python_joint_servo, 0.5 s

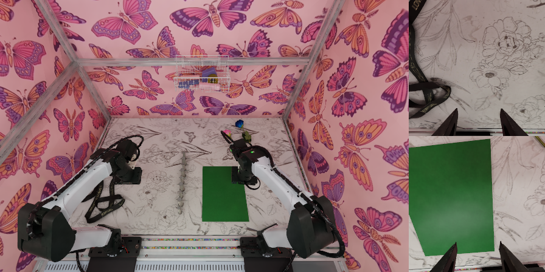R joints 23 78 61 -65 4 28, 234 -218 125, 14 -1 -99, -10 -100 0, 50. L joints -14 76 58 -65 -2 -13, 235 253 125, 13 0 -99, 0 -100 0, 49. Camera -126 -62 882, 63 1 -78, 0 -100 -1
right.servo_j([0.393, 1.364, 1.058, -1.139, 0.062, 0.482])
right.gripper.move(0.050)
left.servo_j([-0.241, 1.320, 1.018, -1.132, -0.036, -0.229])
left.gripper.move(0.049)

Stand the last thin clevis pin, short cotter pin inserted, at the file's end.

finish()
